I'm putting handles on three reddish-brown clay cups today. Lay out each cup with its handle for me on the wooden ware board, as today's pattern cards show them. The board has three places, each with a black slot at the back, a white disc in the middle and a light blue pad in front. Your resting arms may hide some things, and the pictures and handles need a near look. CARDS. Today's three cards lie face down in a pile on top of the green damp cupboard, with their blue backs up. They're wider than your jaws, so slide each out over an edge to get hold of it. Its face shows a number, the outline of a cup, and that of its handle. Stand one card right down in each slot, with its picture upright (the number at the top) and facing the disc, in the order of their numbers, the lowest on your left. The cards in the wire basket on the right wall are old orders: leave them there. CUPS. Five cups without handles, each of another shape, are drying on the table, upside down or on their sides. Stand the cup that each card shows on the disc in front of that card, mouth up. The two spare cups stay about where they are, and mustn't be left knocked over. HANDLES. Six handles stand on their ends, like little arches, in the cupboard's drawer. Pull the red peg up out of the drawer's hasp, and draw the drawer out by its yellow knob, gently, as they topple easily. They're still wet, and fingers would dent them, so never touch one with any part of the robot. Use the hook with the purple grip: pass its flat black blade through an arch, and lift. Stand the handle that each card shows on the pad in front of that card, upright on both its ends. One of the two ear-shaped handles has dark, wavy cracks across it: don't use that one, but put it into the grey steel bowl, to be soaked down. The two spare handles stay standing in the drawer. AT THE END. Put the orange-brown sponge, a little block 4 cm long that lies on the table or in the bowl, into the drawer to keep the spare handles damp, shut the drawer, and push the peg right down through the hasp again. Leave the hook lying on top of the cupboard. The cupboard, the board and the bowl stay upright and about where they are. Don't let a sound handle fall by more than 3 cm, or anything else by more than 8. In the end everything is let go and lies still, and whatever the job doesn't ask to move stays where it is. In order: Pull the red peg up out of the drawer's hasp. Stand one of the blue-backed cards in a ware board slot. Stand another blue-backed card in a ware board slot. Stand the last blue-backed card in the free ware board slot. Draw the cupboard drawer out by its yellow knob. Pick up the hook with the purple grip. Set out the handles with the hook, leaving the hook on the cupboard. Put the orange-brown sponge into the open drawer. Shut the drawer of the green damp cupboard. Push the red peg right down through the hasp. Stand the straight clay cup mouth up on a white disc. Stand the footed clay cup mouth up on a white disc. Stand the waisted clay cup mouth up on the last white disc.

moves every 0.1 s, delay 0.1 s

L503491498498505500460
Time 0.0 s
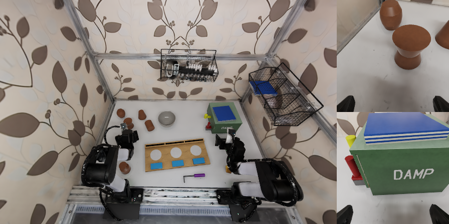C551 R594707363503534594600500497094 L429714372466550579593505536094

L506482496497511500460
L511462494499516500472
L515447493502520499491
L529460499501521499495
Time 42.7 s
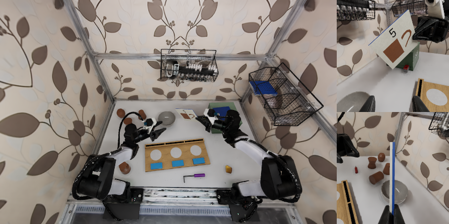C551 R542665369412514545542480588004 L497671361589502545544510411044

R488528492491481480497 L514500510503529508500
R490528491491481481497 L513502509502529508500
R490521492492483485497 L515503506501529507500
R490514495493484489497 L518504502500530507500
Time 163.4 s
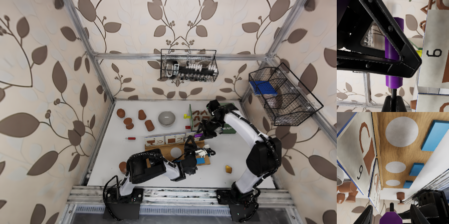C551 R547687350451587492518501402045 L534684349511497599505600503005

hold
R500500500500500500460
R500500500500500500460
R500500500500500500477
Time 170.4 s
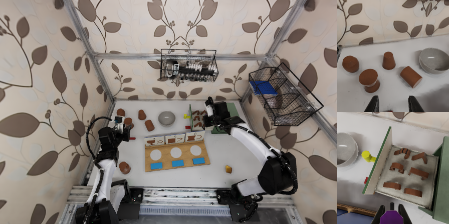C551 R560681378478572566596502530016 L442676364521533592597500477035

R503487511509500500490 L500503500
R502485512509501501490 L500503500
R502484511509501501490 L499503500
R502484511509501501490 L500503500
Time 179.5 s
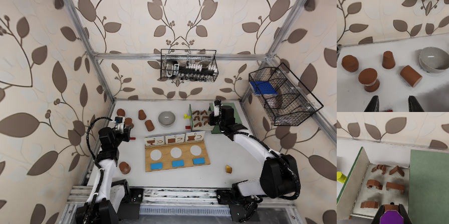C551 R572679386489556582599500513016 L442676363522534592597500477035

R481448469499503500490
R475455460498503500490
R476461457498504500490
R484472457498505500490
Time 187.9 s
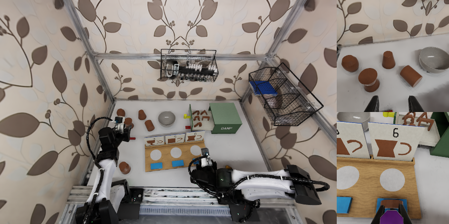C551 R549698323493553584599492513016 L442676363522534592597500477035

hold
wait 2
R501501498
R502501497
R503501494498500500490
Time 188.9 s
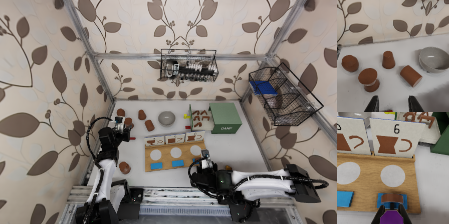C551 R549698320493555583599493514016 L442676363522534592597500477035

R508500488497501500490
R508490488496496499490
R508481488495492498490
R510465494496489498490
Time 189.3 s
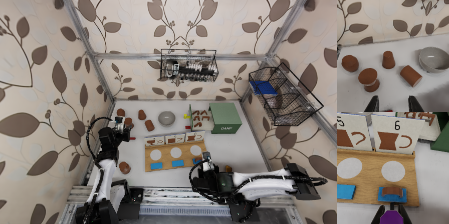C551 R550696316490556582599494516016 L442676363522534592597500477035

R512454499497487496490
R524469509498487495490
R534488517499486495490
R529506513499488493490
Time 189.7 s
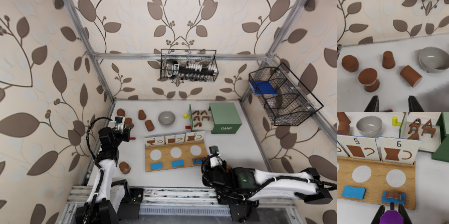C551 R554682318480556580597501524016 L442676363522534592597500477035

R520507513502485494490
R511501516504483495490
R515496521505485499490
R511493525506486500490
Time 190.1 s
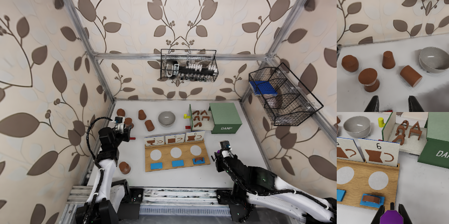C551 R569682324481556581597498524016 L442676363522534592597500477035

R502494528505484499490
R499496532505484499490
R493494527506484500490
R490489531508486502490
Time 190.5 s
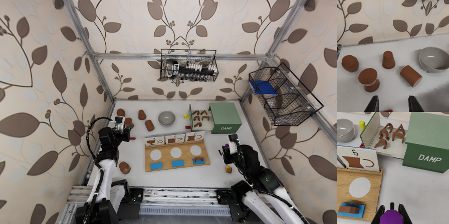C551 R580682332486556581598496520016 L442676363522534592597500477035

R491484536509488503490
R498479543510493503490
R499476538511495503490
R493470541513496504490
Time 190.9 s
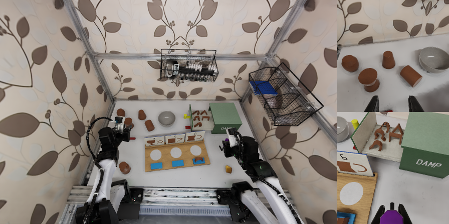C551 R582684341485560579598496522016 L442676363522534592597500477035

R489468546514498504490
R489470553513500504490
R491474546512501504490
R485474543512501505490
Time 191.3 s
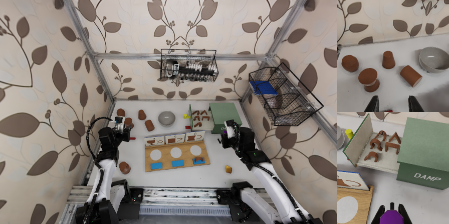C551 R582683353485560579598497521016 L442676363522534592597500477035

R478471542512501505490
R472470547512501506490
R477474540511501506490
R476477537510501506490
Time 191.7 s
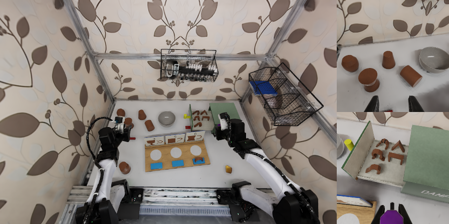C551 R575683364485560579598498520016 L442676363522534592597500477035

R472476535510500505490
R467475537510499505490
R471477533510499506490
R481486524509500505490
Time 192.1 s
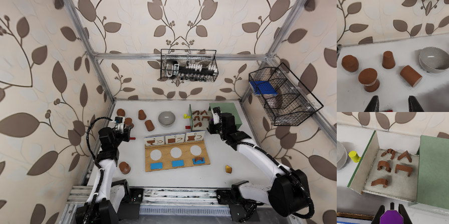C551 R567682373485559579598498520016 L442676363522534592597500477035

R487493516507500504490
R490497511506499504490
R490498509505498504490
R491498508505498504490
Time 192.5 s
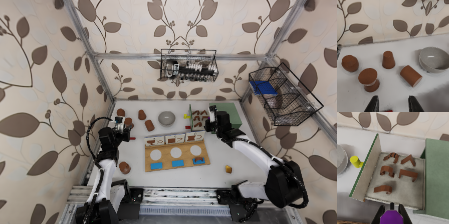C551 R564684377485559580598499519016 L442676363522534592597500477035

R491500507504498503490
R491501506504497503490
R492502505504497503490
R492502505504497503490
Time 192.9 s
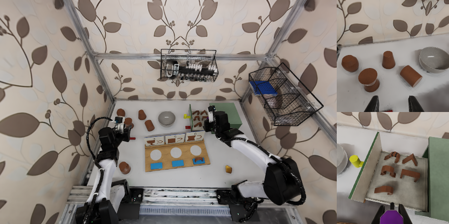C551 R563685378485559579598499519016 L442676363522534592597500477035

R492501504504497503490
R493500504504497503490
R493498503504498503490
R494497503504498503490
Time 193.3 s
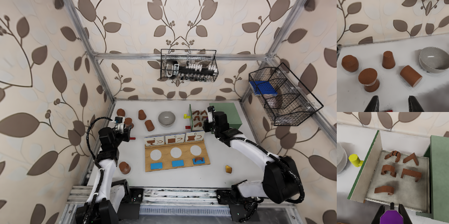C551 R563687378485560579598499520016 L442676363522534592597500477035

R494497503504498503490
R495497504504498503490
R495497503504498503490
R496496503503498503490
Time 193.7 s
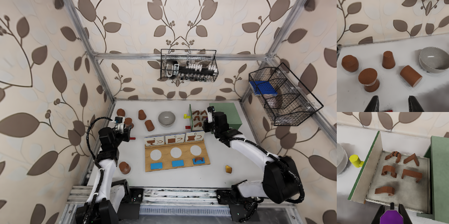C551 R563687378485559579598499520016 L442676363522534592597500477035

R497496502502498502490
R498497502
R499498501
hold
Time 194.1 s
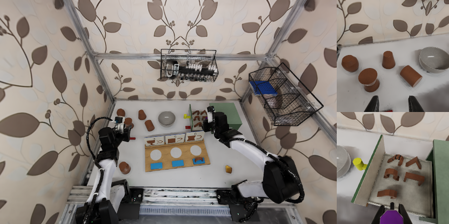C551 R561686379482557581598501521016 L442676363522534592597500477035

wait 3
R500503501
R500506503499500499490
R499508504
R499509505498500499490
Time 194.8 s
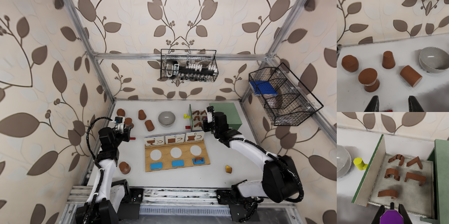C551 R561687379482557580598501522016 L442676363522534592597500477035

R499507505
R499504505
R499500504
R499497503
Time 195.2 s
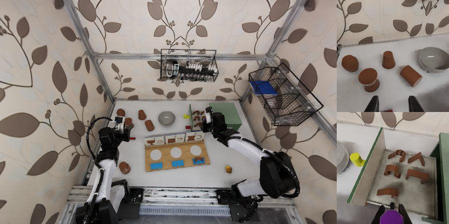C551 R561691380482560578598501522016 L442676363522534592597500477035

R499497502
R500497502
R500498502
R500498502
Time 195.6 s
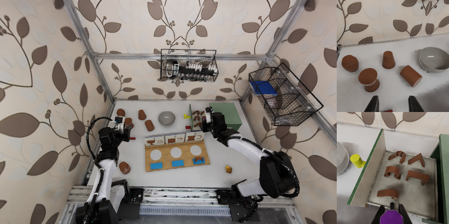C551 R560690380482559579598501522016 L442676363522534592597500477035

R500498501
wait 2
R499498503
R498498505
R497498510
R495496513
